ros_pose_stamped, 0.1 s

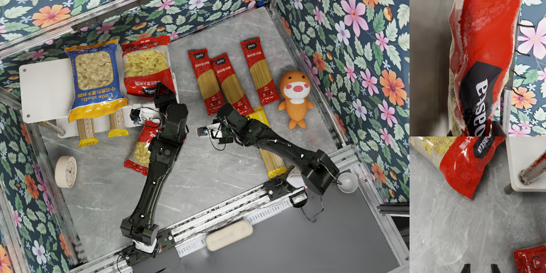R 303 -90 147, 35 52 -78, 93 -32 21, 17. L 449 21 388, 94 -9 -33, 32 -9 94, 28. Camera 51 44 1524, 17 -7 -98, -41 -91 0
right_pose: {position: {x: 0.3030, y: -0.0905, z: 0.1473}, orientation: {x: -0.748, y: -0.574, z: -0.316, w: 0.106}}
right_gripper: {position: 0.0171}
left_pose: {position: {x: 0.4491, y: 0.0209, z: 0.3877}, orientation: {x: 0.619, y: 0.531, z: 0.401, w: 0.417}}
left_gripper: {position: 0.0284}

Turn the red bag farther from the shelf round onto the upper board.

right_pose: {position: {x: 0.3031, y: -0.0906, z: 0.1475}, orientation: {x: -0.748, y: -0.574, z: -0.316, w: 0.105}}
right_gripper: {position: 0.0159}
left_pose: {position: {x: 0.4468, y: 0.0229, z: 0.3908}, orientation: {x: 0.624, y: 0.530, z: 0.402, w: 0.409}}
left_gripper: {position: 0.0434}
